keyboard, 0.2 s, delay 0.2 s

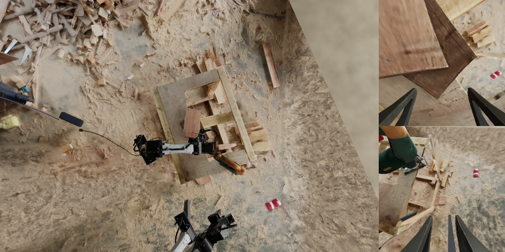R 194 1261 -387, 46 80 38, 53 10 -84, 40. L 64 1388 39, 8 98 18, 96 -3 -27, 89. Camera 2164, 0 99 12, 100 0 0

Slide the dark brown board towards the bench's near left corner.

-
